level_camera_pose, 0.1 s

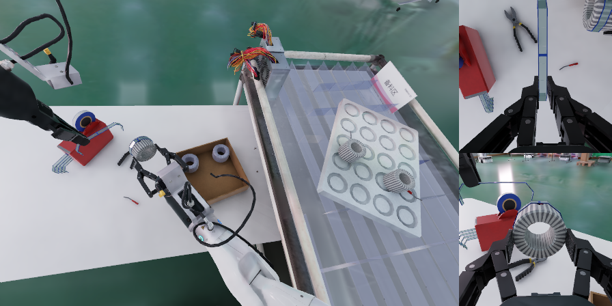R -153 524 264, -67 11 73, 74 -1 67, 62. L -297 478 266, 23 97 10, 74 -11 -66, 10. Camera 717, 14 87 47, 99 -15 0
R462631316433511573574499567062 L426620316523597510574489434010

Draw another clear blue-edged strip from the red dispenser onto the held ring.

R462631316433510574574499567045 L432618319524597508571488431004
